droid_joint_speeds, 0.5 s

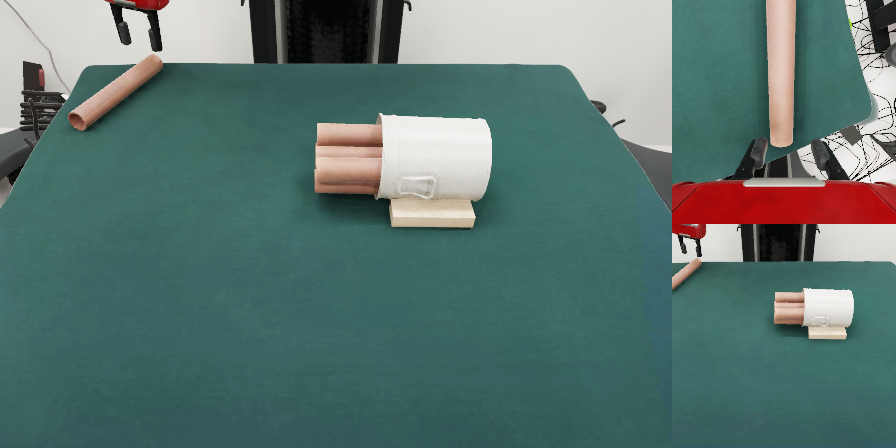R joints -59 -31 -4 124 -3 -2 61, 307 -265 54, 0 0 -100, -34 -94 0, 41. Camera 1063 0 404, -73 3 -68, 0 100 3

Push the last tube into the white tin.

[0.01, 0.05, 0.00, -0.02, 0.00, -0.03, 0.01, 0.00]
